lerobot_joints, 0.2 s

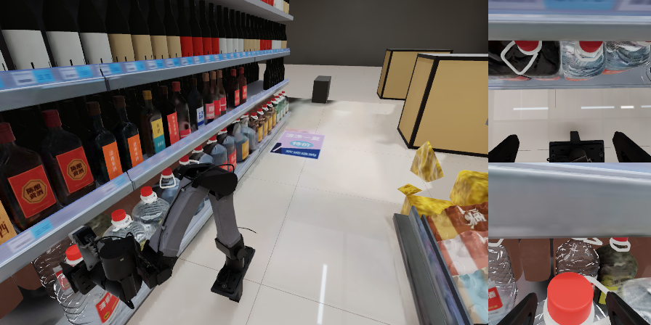R joints 67 98 49 51 76 -4, 295 -22 244, 99 -15 -1, -15 -99 5, 68. L joints 20 62 92 -91 11 18, 197 349 326, 50 -1 -87, -1 -100 0, 92. Camera -249 267 718, 32 -85 -43, -94 -35 0
{"right_j1.pos": 67.1, "right_j2.pos": 98.2, "right_j3.pos": 49.4, "right_j4.pos": 50.6, "right_j5.pos": 75.5, "right_j6.pos": -4.3, "right_grip.pos": 74, "left_j1.pos": 19.7, "left_j2.pos": 62.2, "left_j3.pos": 92.4, "left_j4.pos": -90.9, "left_j5.pos": 11.2, "left_j6.pos": 18.0, "left_grip.pos": 100}

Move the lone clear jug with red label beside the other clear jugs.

{"right_j1.pos": 66.4, "right_j2.pos": 98.5, "right_j3.pos": 51.0, "right_j4.pos": 50.3, "right_j5.pos": 74.8, "right_j6.pos": -3.8, "right_grip.pos": 74, "left_j1.pos": 19.7, "left_j2.pos": 62.2, "left_j3.pos": 92.4, "left_j4.pos": -90.9, "left_j5.pos": 11.2, "left_j6.pos": 18.0, "left_grip.pos": 100}
